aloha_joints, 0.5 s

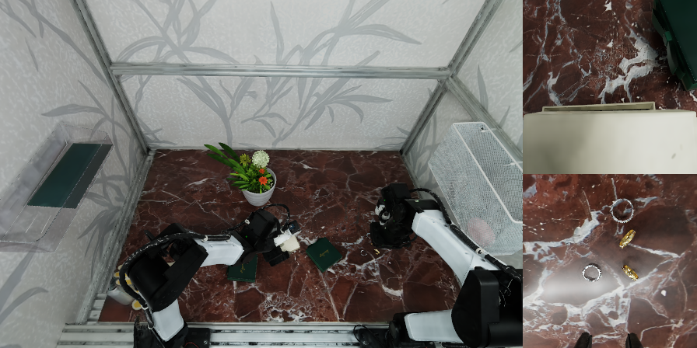R joints 2 80 55 -57 2 7, 255 -301 98, 12 -2 -99, -9 -100 1, 23. L joints -43 100 44 10 8 24, 287 -3 47, 40 -58 -71, -90 -39 -18, 87. Camera -114 75 885, 63 -1 -77, 0 -100 1
[-0.747, 1.744, 0.776, 0.172, 0.140, 0.418, 0.92, 0.035, 1.402, 0.968, -1.002, 0.034, 0.127, 0.24]

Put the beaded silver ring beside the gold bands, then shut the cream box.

[-0.737, 1.779, 0.837, 0.160, 0.145, 0.422, 0.90, 0.035, 1.402, 0.968, -1.002, 0.034, 0.127, 0.25]
